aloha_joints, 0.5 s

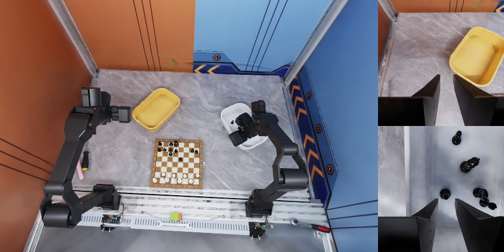R joints 2 95 60 -43 -7 -29, 331 -276 56, 22 13 -97, 52 -86 0, 22. L joints 0 68 67 -47 0 0, 327 304 235, 67 0 -75, 0 -100 0, 17. Camera -105 -19 940, 47 1 -88, 5 -100 1
[-0.008, 1.188, 1.164, -0.818, -0.004, -0.005, 0.20, 0.028, 1.658, 1.055, -0.742, -0.125, -0.502, 0.26]

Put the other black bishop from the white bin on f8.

[-0.008, 1.188, 1.164, -0.818, -0.004, -0.005, 0.20, 0.037, 1.714, 1.020, -0.650, -0.123, -0.495, 0.26]
